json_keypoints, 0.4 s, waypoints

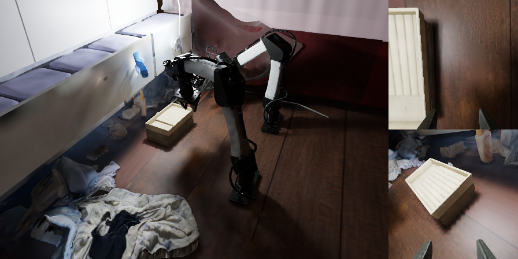R 364 -205 148, 55 74 -39, 63 -67 -40, 45. L 326 46 175, -4 -27 -96, -99 11 1, 43. Camera -162 1102 851, 34 -76 -56, -91 -40 0
{"right": {"points": [298.5, -294.1, 194.9, 343.6, -183.4, 160.9, 384.2, -226.7, 135.2]}, "left": {"points": [330.4, 78.1, 290.5, 294.3, 49.6, 175.3, 357.4, 42.6, 174.7]}}

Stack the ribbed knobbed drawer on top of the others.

{"right": {"points": [298.6, -294.1, 194.8, 343.7, -183.4, 160.7, 384.3, -226.6, 135.1]}, "left": {"points": [322.0, 95.5, 305.2, 285.9, 67.4, 189.6, 350.5, 60.3, 189.4]}}
